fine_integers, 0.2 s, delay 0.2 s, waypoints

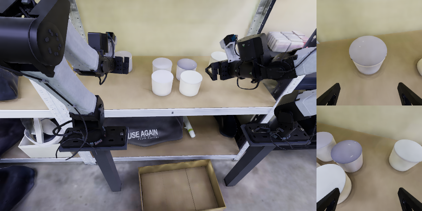R 253 -148 594, 81 28 -51, 33 -94 1, 93. L 328 271 567, 85 -14 -50, -17 -99 0, 94. Camera -314 133 970, 69 -6 -72, -5 -100 3
25281,-14799,59352,-25609,-4426,-14664,9313,32786,27068,56668,26416,-2274,15290,9365

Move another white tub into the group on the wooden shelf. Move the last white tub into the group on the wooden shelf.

30056,-19537,57852,-26587,-28,-16912,9457,32698,26983,56749,26462,-2219,15249,9455
